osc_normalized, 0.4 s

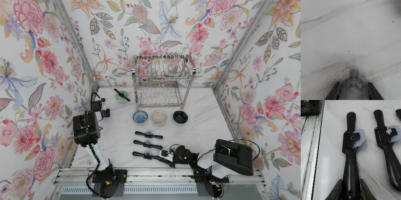R 100 -8 13, 15 84 -53, 98 -17 2, 26. L 459 424 14, 65 3 -76, 4 -100 0, 41. Camera -113 69 887, 62 -1 -78, 0 -100 1

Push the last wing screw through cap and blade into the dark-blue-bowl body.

[0.000, 0.000, 0.000, 0.000, 0.000, 0.000, 1.00, 0.000, 0.001, 0.002, 0.012, 0.007, -0.003, 0.76]
